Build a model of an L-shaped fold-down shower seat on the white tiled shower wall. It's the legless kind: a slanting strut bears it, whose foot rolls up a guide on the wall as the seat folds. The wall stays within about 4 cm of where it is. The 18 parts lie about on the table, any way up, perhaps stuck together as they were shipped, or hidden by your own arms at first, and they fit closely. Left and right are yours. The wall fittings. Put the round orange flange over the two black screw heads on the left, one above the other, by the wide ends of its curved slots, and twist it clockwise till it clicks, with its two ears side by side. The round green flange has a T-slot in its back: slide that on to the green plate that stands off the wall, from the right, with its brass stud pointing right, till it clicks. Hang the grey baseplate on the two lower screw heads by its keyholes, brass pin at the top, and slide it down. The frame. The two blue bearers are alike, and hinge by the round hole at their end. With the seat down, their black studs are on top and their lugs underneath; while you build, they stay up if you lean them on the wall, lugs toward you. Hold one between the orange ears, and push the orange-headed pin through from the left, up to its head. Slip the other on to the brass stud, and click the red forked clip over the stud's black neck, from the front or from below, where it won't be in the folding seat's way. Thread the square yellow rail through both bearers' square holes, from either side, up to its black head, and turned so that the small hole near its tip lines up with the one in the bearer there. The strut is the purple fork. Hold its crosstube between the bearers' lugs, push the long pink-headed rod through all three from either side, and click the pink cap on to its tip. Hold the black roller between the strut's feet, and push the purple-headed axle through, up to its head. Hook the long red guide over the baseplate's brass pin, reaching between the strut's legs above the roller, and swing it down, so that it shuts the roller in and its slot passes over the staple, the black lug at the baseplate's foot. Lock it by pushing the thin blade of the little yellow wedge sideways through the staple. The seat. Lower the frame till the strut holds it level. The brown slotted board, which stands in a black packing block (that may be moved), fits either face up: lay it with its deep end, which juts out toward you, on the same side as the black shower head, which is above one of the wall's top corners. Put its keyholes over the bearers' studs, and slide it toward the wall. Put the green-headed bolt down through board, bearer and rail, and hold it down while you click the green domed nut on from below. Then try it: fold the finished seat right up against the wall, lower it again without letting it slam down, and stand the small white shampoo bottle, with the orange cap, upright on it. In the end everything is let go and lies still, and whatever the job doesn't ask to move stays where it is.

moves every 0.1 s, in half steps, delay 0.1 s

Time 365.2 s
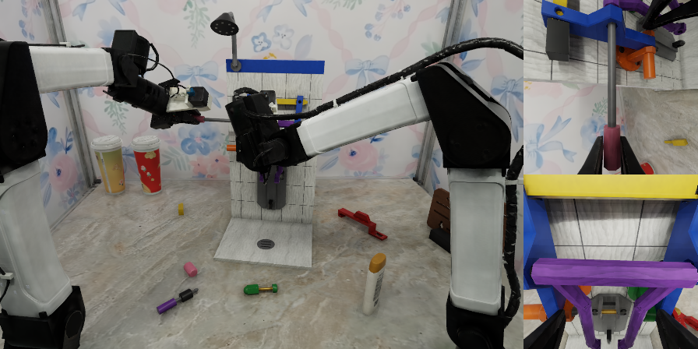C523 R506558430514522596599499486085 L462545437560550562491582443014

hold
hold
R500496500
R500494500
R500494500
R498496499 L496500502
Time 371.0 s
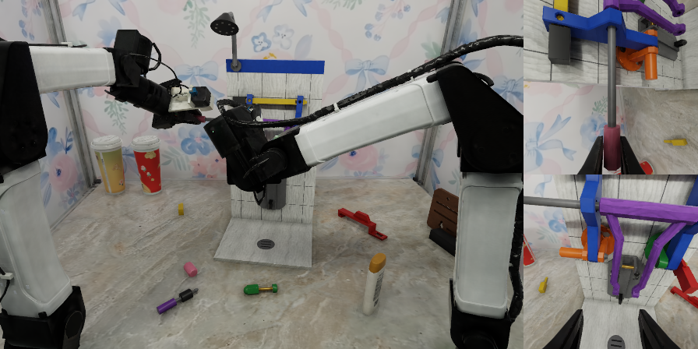C523 R496566412501531595600495501052 L463545437559550563492581443014

R454576449474470495500 L514498496
R457574451477472494500 L514498496
R454578449475470493500 L514498496
R454582446473470492500 L515498497
R458576449475472493500 L515498497
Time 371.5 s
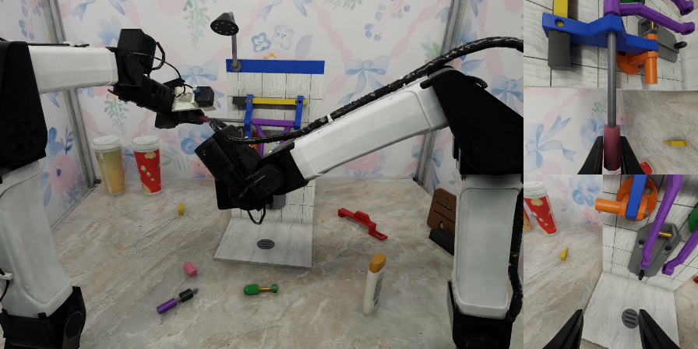C523 R488576403486543589598493519052 L465545437558551564492581442014

R456578445475470493500 L518498496
R456580443475470493500 L515498497
R458574447477472494500 L512498497
R456576445474470495500 L512498497
R456576443474470495500 L511498499
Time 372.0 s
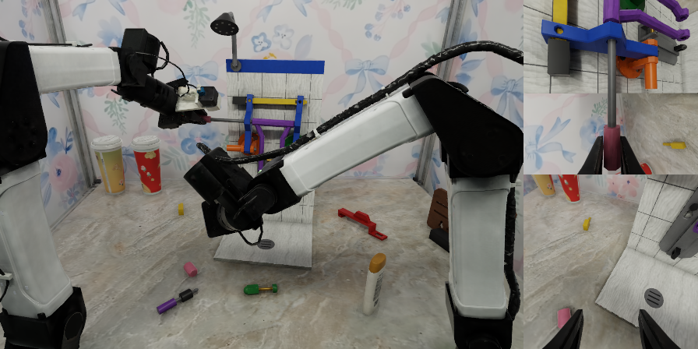C523 R480589395474555579593493536052 L467545437558551564492581442014

R458570447477470494500 L508498499
R456570443478470496500 L504498498
R458566447478472496500
R460560451480474497500
R465550457482476496500
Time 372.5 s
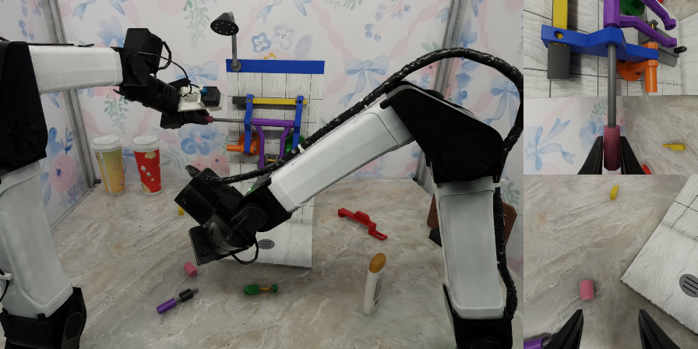C523 R473600386465566566587496550052 L468545437557551564492581442014

R470538474487482500500
R473530486492486501500
R474524495493490502500
R477522500496492502500
R476516504498494503500
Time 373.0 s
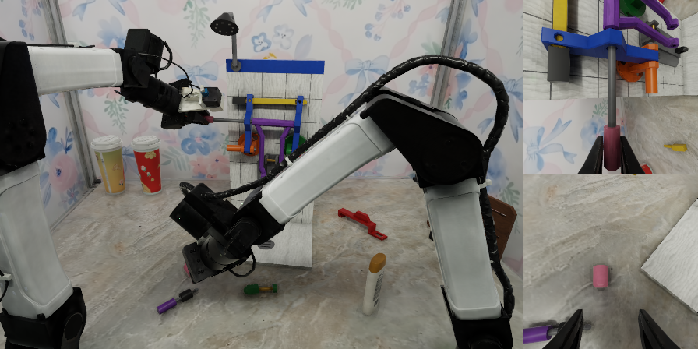C523 R471608383462571560583497556052 L468545436557550565492582443014

R475510506496494505500
R475506506496494505500
R475504506498494506500
R478500508499496504500
R484498508
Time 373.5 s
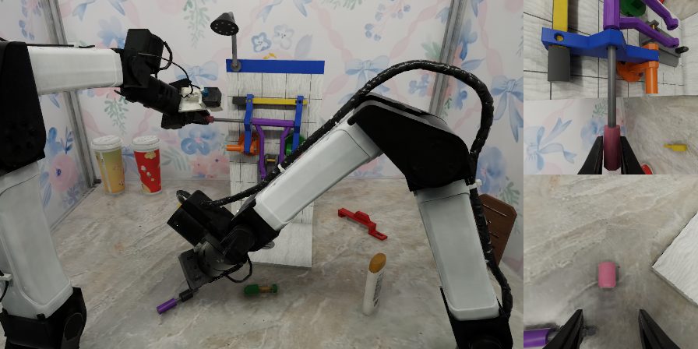C523 R469611383461571558581497558052 L468545436557550565492582443014

R487494507
R487492507
R487492507
R487492507
R491496505
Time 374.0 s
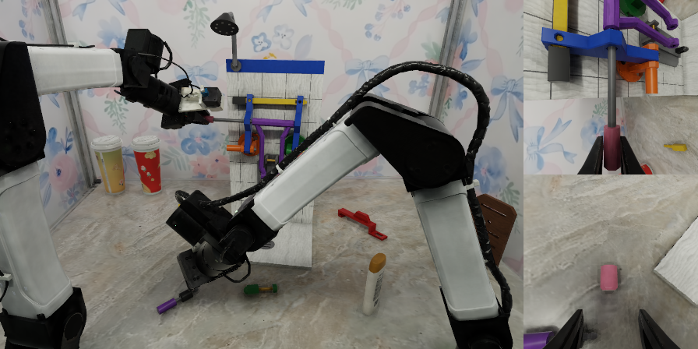C523 R467610384460571558581498558052 L468545436557550565492582443014

R494500501
hold
hold
hold
hold
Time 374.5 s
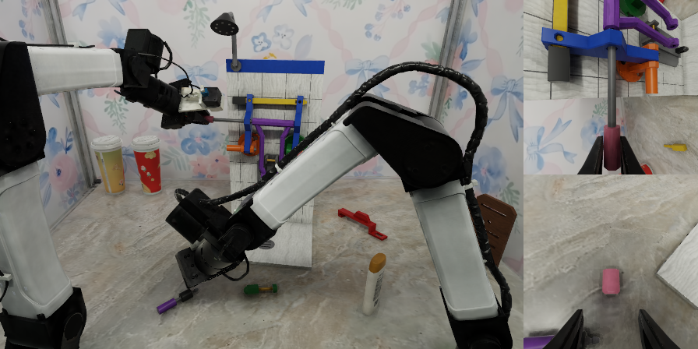C523 R467610384459571557581499559052 L468545436557550565492582443014

hold
L504500498
L508498499
L514498498
L518498496
L521498496
L522498497
L520500498
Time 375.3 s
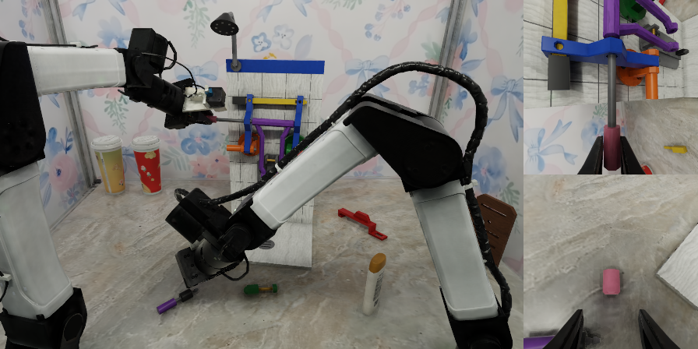C523 R467610384459571557581499559052 L470545436557551565492582443014

L520500498
L520500498
L522500497
L524500499
L522500497
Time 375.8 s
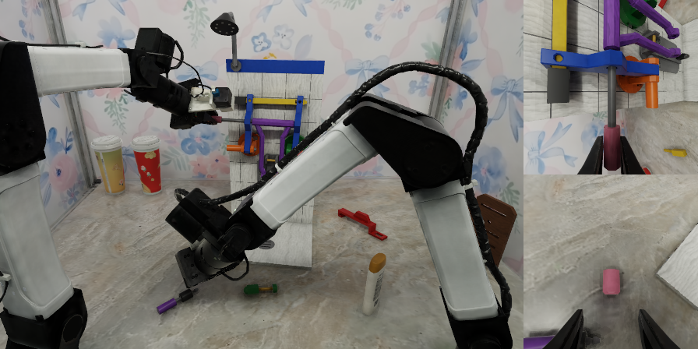C523 R467610384459571557581499559052 L473545435556551565492582443014

L524500499
L524500499
L526500500
L526500500
L524498501
